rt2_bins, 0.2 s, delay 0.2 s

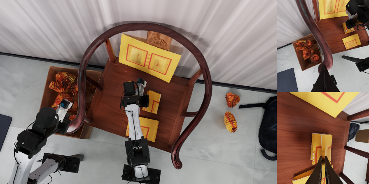R 415 -201 95, 29 -45 -85, -6 -89 45, 9. L 247 146 320, 50 -22 -84, -40 -92 0, 0. Camera 175 -186 1374, 21 3 -98, 14 -99 0

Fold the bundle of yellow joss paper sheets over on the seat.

0 127 129 123 132 128 128 255 128 128 128 128 128 128 255
